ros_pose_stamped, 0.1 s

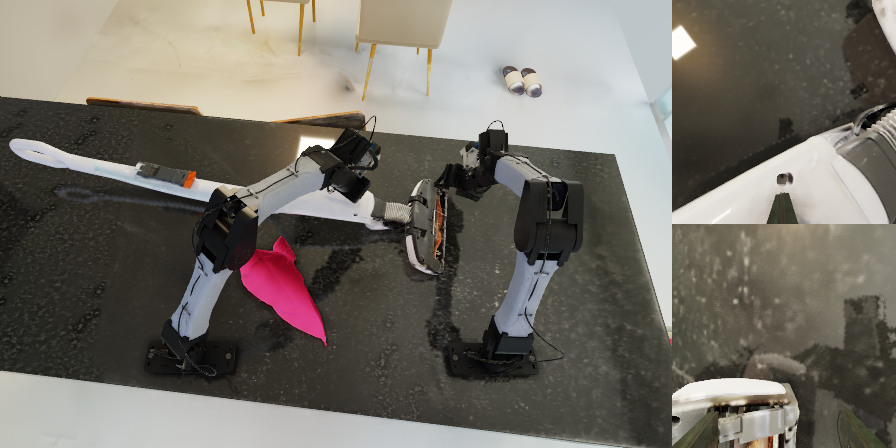R 461 -302 51, 35 34 -87, -11 -91 -40, 70. L 413 -36 113, 37 -34 -86, -68 -73 -1, 0. Camera -198 28 989, 50 -1 -87, 0 -100 1
right_pose: {position: {x: 0.4609, y: -0.3017, z: 0.0510}, orientation: {x: -0.962, y: 0.093, z: -0.166, w: 0.194}}
right_gripper: {position: 0.0696}
left_pose: {position: {x: 0.4127, y: -0.0361, z: 0.1130}, orientation: {x: 0.899, y: -0.352, z: 0.243, w: 0.091}}
left_gripper: {position: 0.0000}

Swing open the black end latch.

right_pose: {position: {x: 0.4613, y: -0.3310, z: 0.0567}, orientation: {x: -0.961, y: 0.096, z: -0.180, w: 0.186}}
left_pose: {position: {x: 0.4011, y: -0.0308, z: 0.0858}, orientation: {x: 0.906, y: -0.362, z: 0.206, w: 0.083}}
